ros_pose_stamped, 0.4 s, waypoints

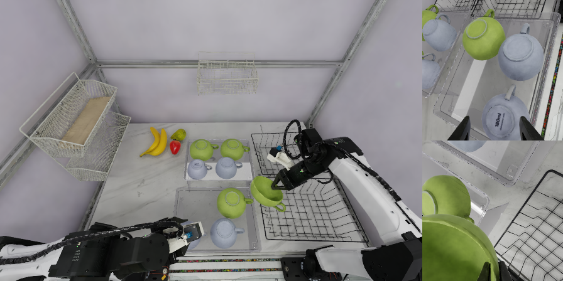R 223 -175 211, -2 50 -86, 43 -77 -46, 9. L 76 124 244, 45 -59 -67, -89 -32 -32, 45. Camera -55 59 796, 64 -1 -76, -1 -100 1
right_pose: {position: {x: 0.2234, y: -0.1749, z: 0.2112}, orientation: {x: -0.940, y: -0.218, z: -0.048, w: 0.257}}
right_gripper: {position: 0.0093}
left_pose: {position: {x: 0.0761, y: 0.1239, z: 0.2443}, orientation: {x: 0.710, y: -0.575, z: 0.395, w: 0.094}}
left_gripper: {position: 0.0454}

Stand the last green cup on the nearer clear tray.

right_pose: {position: {x: 0.2038, y: -0.1101, z: 0.2549}, orientation: {x: -0.907, y: -0.167, z: 0.007, w: 0.387}}
right_gripper: {position: 0.0000}
left_pose: {position: {x: 0.0757, y: 0.1121, z: 0.2585}, orientation: {x: 0.621, y: -0.614, z: 0.480, w: 0.084}}
left_gripper: {position: 0.0450}
